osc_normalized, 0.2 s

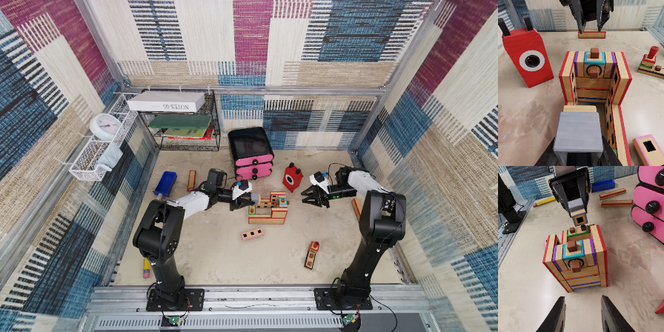R 344 -194 142, 0 93 -36, 98 -8 -20, 35. L 349 28 121, 7 -93 -37, -100 -6 -3, 31. Camera -105 47 911, 63 -1 -78, -1 -100 1

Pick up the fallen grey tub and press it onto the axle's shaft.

[-0.001, 0.049, -0.022, 0.004, -0.017, -0.004, 0.23, 0.003, -0.101, -0.042, -0.015, 0.022, 0.007, 1.00]
